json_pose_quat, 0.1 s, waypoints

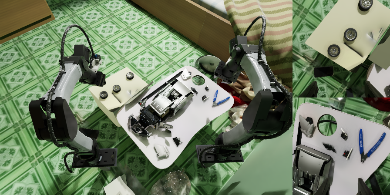R 320 -322 440, 27 6 -96, -53 -82 -20, 42. L 340 283 425, 34 -10 -93, -25 -97 1, 67. Camera -181 34 1121, 52 1 -86, -3 -100 -3
{"right": {"position": [0.320, -0.322, 0.440], "rotation": [0.068, -0.947, 0.290, -0.121], "gripper": 0.042}, "left": {"position": [0.340, 0.283, 0.425], "rotation": [0.028, 0.975, -0.125, 0.180], "gripper": 0.067}}

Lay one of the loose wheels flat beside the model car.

{"right": {"position": [0.312, -0.334, 0.493], "rotation": [0.050, -0.970, 0.172, -0.164]}, "left": {"position": [0.397, 0.241, 0.353], "rotation": [0.048, 0.954, -0.219, 0.197], "gripper": 0.066}}
